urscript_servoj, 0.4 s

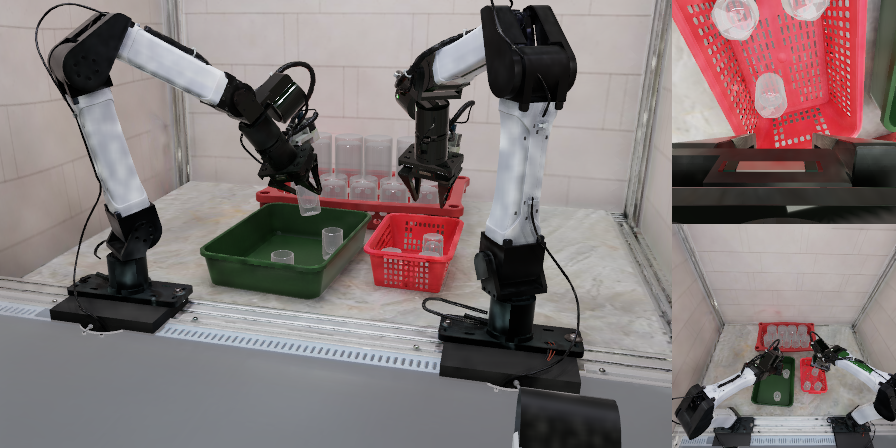R joints 32 88 68 -55 8 47, 289 -154 139, 30 1 -95, 27 96 10, 50. L joints -41 77 48 -22 -4 -26, 279 77 142, 52 -37 -77, 31 92 -24, 40. Camera -870 -264 489, 92 23 -33, 24 -97 0
servoj([0.5620, 1.5359, 1.1867, -0.9518, 0.1436, 0.8238]) # right
rq_move(117) # right
servoj([-0.7089, 1.3388, 0.8397, -0.3802, -0.0650, -0.4568]) # left
rq_move(146) # left

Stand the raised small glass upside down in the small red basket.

servoj([0.5149, 1.3090, 0.9971, -0.6512, -0.0831, 0.7597]) # right
rq_move(64) # right
servoj([-0.5969, 1.4269, 1.0393, -0.5592, 0.2465, -0.7082]) # left
rq_move(176) # left
